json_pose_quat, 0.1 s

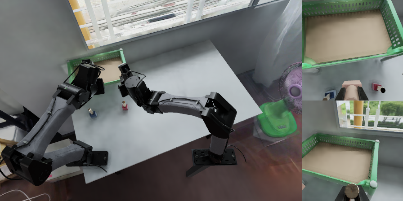R 325 124 237, 81 51 -28, 53 -85 -2, 14. L 288 243 239, 67 5 -74, 11 -99 3, 17. Camera -175 -8 937, 47 0 -88, -2 -100 -1
{"right": {"position": [0.325, 0.124, 0.237], "rotation": [0.172, -0.771, -0.215, -0.574], "gripper": 0.014}, "left": {"position": [0.288, 0.243, 0.239], "rotation": [0.007, -0.930, -0.059, -0.362], "gripper": 0.017}}

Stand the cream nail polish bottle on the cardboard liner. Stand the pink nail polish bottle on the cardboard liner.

{"right": {"position": [0.322, 0.118, 0.230], "rotation": [0.151, -0.786, -0.225, -0.556], "gripper": 0.000}, "left": {"position": [0.278, 0.245, 0.239], "rotation": [0.014, -0.940, -0.045, -0.338], "gripper": 0.000}}
